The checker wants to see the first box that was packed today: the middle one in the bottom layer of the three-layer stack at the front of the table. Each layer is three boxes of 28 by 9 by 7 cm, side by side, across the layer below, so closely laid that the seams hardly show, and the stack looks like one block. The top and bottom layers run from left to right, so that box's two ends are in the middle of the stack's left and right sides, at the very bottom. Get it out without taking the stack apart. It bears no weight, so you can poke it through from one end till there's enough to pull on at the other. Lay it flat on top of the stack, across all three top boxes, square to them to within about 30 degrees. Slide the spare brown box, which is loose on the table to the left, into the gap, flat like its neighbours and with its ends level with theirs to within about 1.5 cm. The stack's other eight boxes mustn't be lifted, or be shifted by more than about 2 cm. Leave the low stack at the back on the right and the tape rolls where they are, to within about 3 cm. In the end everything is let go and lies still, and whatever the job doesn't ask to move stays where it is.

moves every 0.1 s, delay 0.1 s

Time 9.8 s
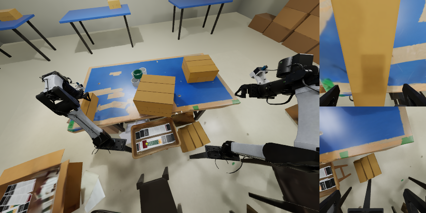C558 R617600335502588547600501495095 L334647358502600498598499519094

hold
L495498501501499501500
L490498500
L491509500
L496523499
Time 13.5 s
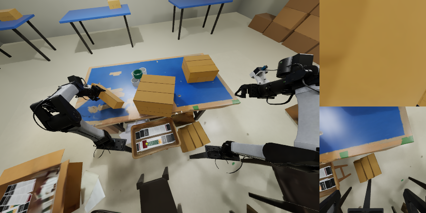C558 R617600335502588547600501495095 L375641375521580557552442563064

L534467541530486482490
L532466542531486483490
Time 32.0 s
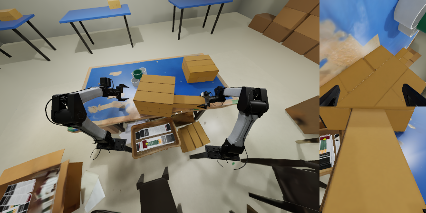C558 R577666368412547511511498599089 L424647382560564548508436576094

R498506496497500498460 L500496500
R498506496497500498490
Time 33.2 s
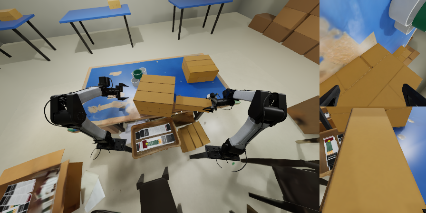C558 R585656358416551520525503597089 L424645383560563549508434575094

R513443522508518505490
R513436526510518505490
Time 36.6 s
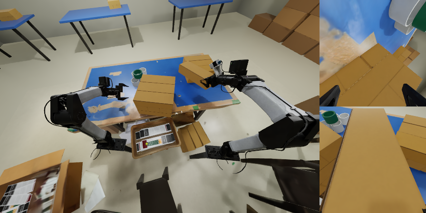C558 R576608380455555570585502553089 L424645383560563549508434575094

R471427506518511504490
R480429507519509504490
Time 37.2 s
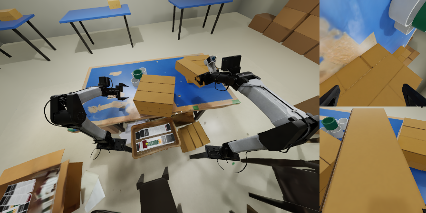C558 R564602378464557574590502543089 L424645383560563549508434575094

R473437506519508507490
R476443508518509508490
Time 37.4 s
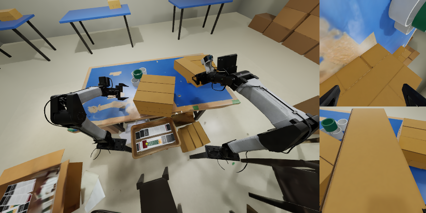C558 R557598376463556575590502543089 L424645383560563549508434575094

R477452508515512507490
R473453508515515507490
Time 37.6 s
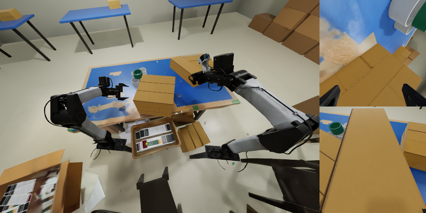C558 R552597374465555576591503541089 L424645383560563549508434575094

R478453510515512507490
R477454507516511509490
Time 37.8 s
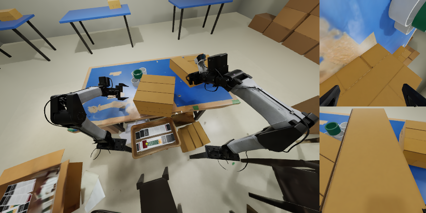C558 R546596373467556576592502538089 L424645383560563549508434575094

R478456506515513509490
R474457506515515509490
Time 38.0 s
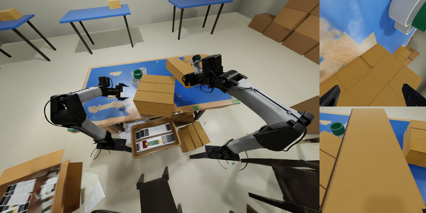C558 R541596370469556577593502536089 L424645383560563549508434575094

R479456508515513509490
R477459506515512509490
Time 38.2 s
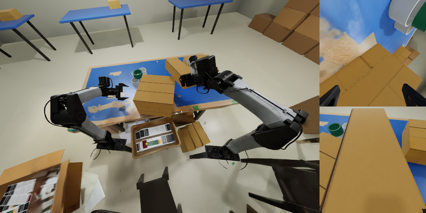C558 R536596369471556578594502534089 L424645383560563549508434575094

R478461504515514509490
R474463503515516509490
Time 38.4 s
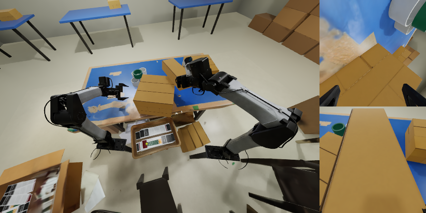C558 R531596367472556578594502533089 L424645383560563549508434575094

R481462506515514510490
R480465505514514510490
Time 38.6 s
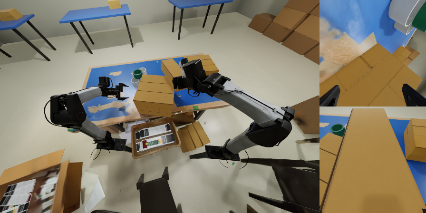C558 R525597364475555579596501530089 L424645383560563549508434575094

R481467504514516510490
R476469503514518509490
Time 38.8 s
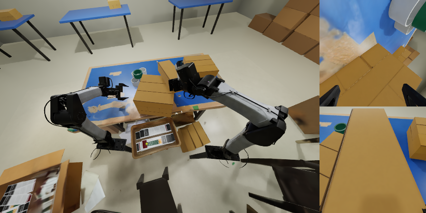C558 R520597362476555580596501528089 L424645383560563549508434575094

R483469505514515509490
R482474502514515509490
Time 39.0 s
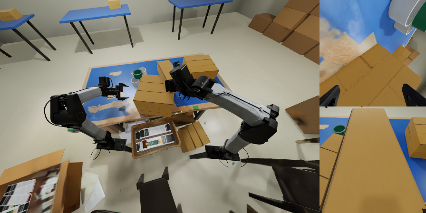C558 R515598360479554581597501524089 L424645383560563549508434575094

R484477502514517508490
R479479502514519508490
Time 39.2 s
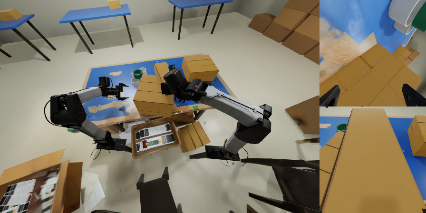C558 R510600357481554582597501522089 L424645383560563549508434575094

R487476505514517508490
R488483502514518507490
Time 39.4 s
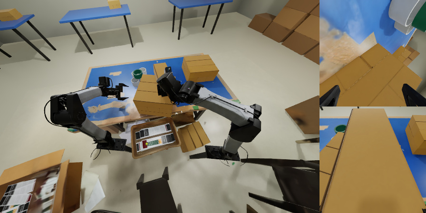C558 R505601356484553583598501518089 L424645383560563549508434575094

R491488502514521506490
R495484506515520506490
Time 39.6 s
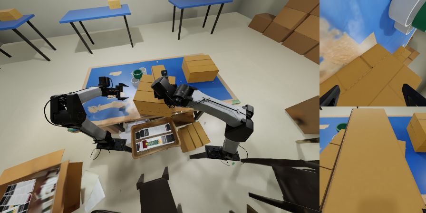C558 R501604353487553584599500515089 L424645383560563549508434575094

R502491509514517506490
R510496511513513505490
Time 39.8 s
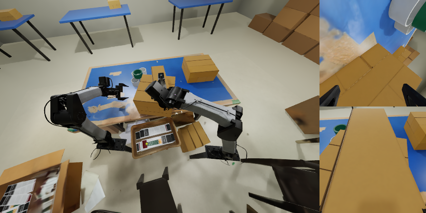C558 R497607352491551585600501510089 L424645383560563549508434575094

R514495515513512506490
R512492515513511507490
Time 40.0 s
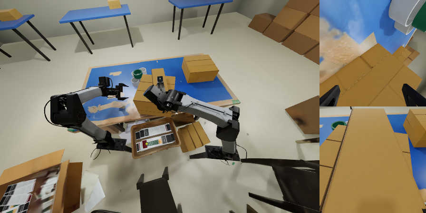C558 R497613352495550586600499507089 L424645383560563549508434575094

R511496511508507504490
R510508507501504499490
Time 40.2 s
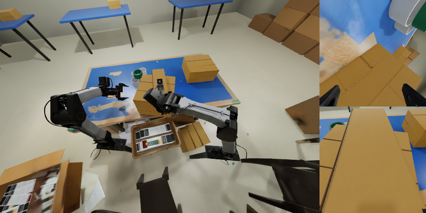C558 R496614352495549587600500506089 L424645383560563549508434575094

R511507506500503498490
R511506506500503498490
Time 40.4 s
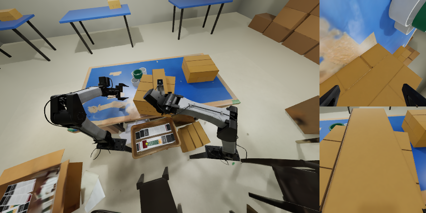C558 R496614352495548588600500506089 L424645383560563549508434575094

R511507506500503498490
R511506506500503498514
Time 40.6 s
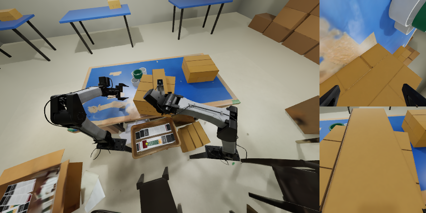C558 R496614352495548588600500506089 L424645383560563549508434575094

R511504506500503498506
R511498499500503498506
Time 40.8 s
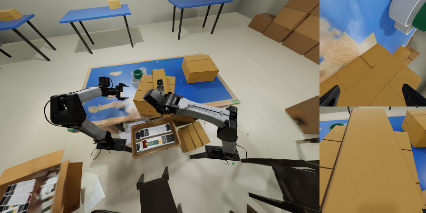C558 R496615352495548588600500505091 L424645383560563549508434575094

R511490492501503498500
R510482479501503498500
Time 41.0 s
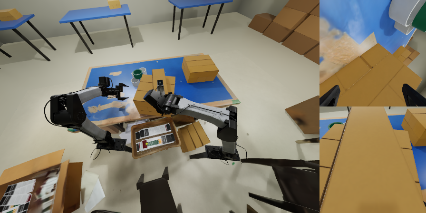C558 R497615351496549587600501505094 L424645383560563549508434575094

R512475470501503498500
R511470468503503499500
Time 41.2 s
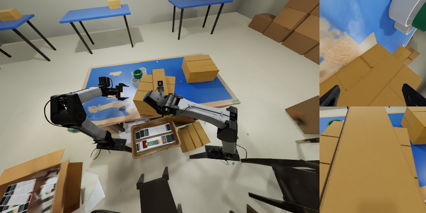C558 R497615348496550586600499505094 L424645383560563549508434575094

R514467468504504499500
R515467473504504499500
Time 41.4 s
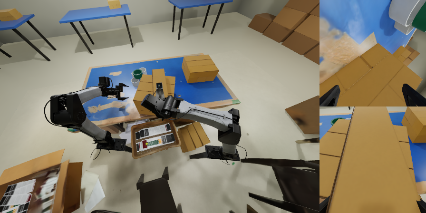C558 R496611340495551586600499507094 L424645383560563549508434575094

R516469476504505499500
R516474482504505498500
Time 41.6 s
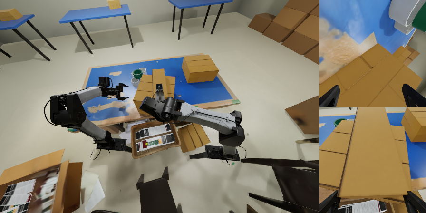C558 R496607335494551586600501507094 L424645383560563549508434575094

R516478489504505498500
R515482495504505496500
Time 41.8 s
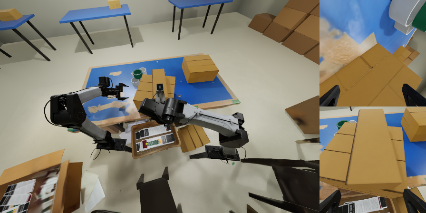C558 R496604332493551586600502506094 L424645383560563549508434575094

R513486499504505496500
R510489500504504495500
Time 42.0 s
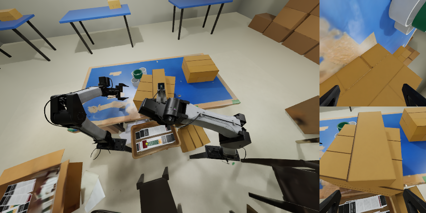C558 R498600330493551586600504506094 L424645383560563549508434575094

R508496501504503493500
R506499501504503492500
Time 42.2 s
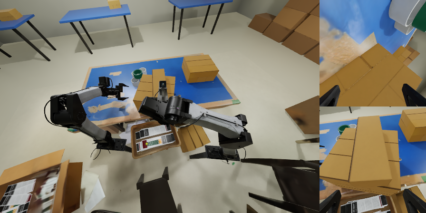C558 R499597329493550586600505505094 L424645383560563549508434575094

R505499502504503493500
R505496502504503494500
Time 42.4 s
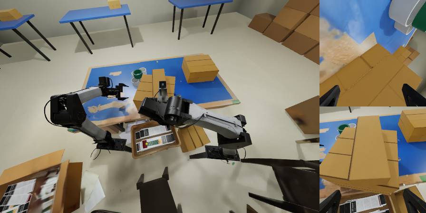C558 R499597329494551586600504505094 L424645383560563549508434575094

R506498504504503494500
R506500505504503494500
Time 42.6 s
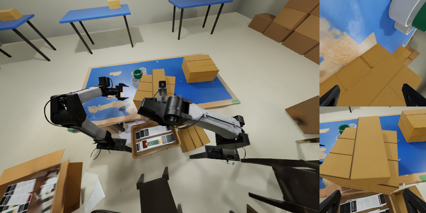C558 R499595328494551586600504505094 L424645383560563549508434575094

R505503506504503494500
R504504507504503494500
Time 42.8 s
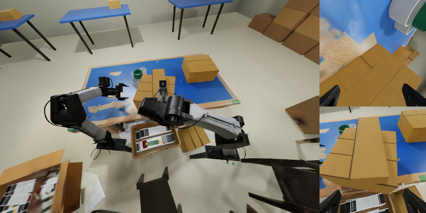C558 R499595328494551586600503505094 L424645383560563549508434575094

R503503507504503495500
R502503507504503495500
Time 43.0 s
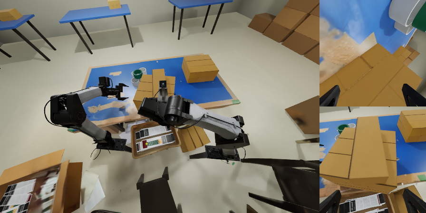C558 R499596328495551586600503505094 L424645383560563549508434575094

R502502506504502496500
R503500505503502497500
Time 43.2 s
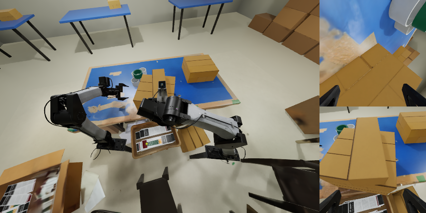C558 R499596328497549587600500504094 L424645383560563549508434575094

R503499503
R502499502
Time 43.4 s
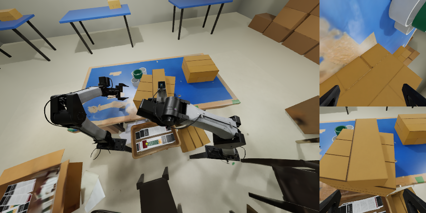C558 R500596329498548588600499503094 L424645383560563549508434575094

hold
hold
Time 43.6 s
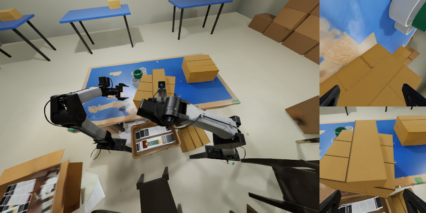C558 R500596329498547588600499502094 L424645383560563549508434575094

hold
hold
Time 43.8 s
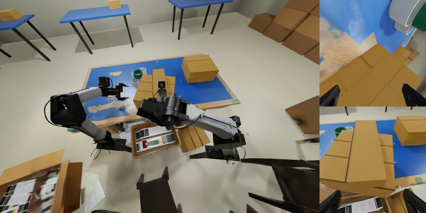C558 R500596329499547588600499502094 L424645383560563549508434575094

hold
hold
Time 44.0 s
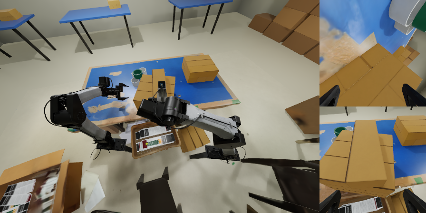C558 R500596329499547588600499502094 L424645383560563549508434575094

hold
hold
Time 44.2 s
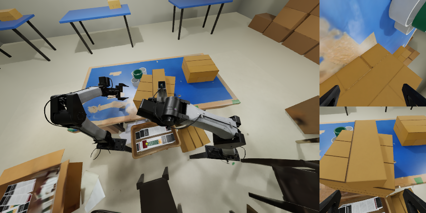C558 R500596329499547588600498502094 L424645383560563549508434575094

hold
hold
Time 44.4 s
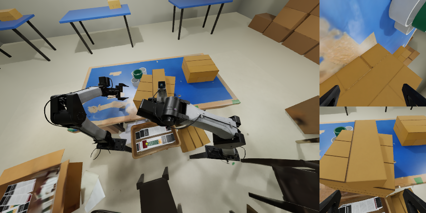C558 R500596329499547588600498502094 L424645383560563549508434575094

hold
hold
